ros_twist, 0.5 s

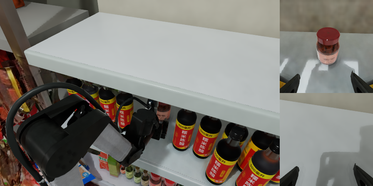R 274 -275 419, 85 -1 -52, 0 -100 2, 92. L 373 67 92, 92 -20 -34, -21 -98 0, 85. Camera -132 39 638, 76 12 -64, 16 -99 0

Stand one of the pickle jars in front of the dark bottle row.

right_twist: {linear: {x: 0.000, y: 0.000, z: 0.000}, angular: {x: 0.00, y: 0.00, z: 0.00}}
right_gripper: {position: 0.092}
left_twist: {linear: {x: 0.042, y: -0.011, z: -0.004}, angular: {x: 0.00, y: 0.00, z: 0.00}}
left_gripper: {position: 0.086}
